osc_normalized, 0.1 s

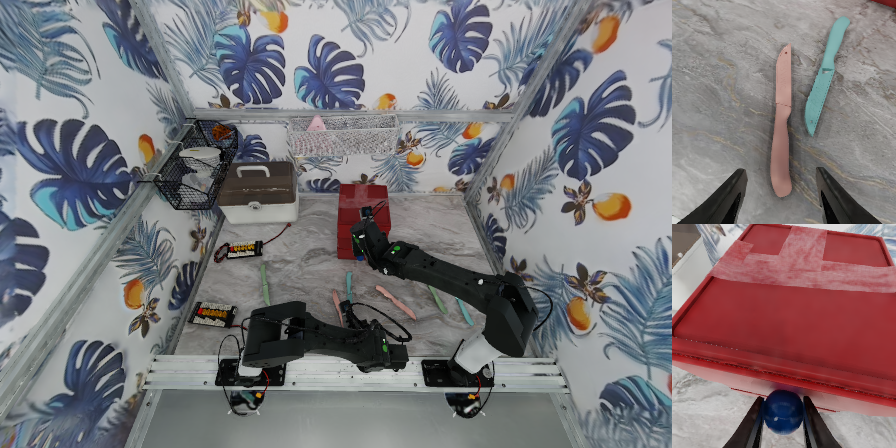R 369 -37 198, 83 9 -56, 14 -99 5, 28. L 116 17 48, 62 20 -76, 34 -94 3, 56. Camera -127 56 862, 63 0 -77, 0 -100 0

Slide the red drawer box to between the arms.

[0.000, 0.000, 0.000, 0.000, 0.000, 0.000, 1.00, 0.002, 0.001, 0.002, 0.000, 0.000, 0.000, -0.21]
